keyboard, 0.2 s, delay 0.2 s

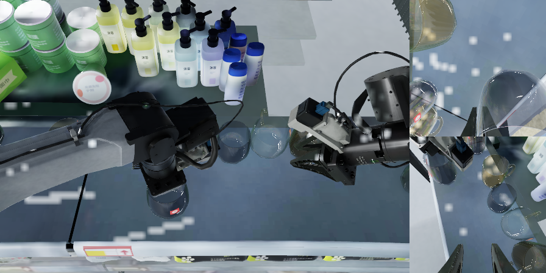R 177 496 246, -66 72 22, 32 1 95, 34. L -76 592 245, -6 99 16, 41 17 -90, 8. Camera 709, 2 87 49, 100 -2 0

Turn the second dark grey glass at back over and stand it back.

L> a22 r8 w17 x8
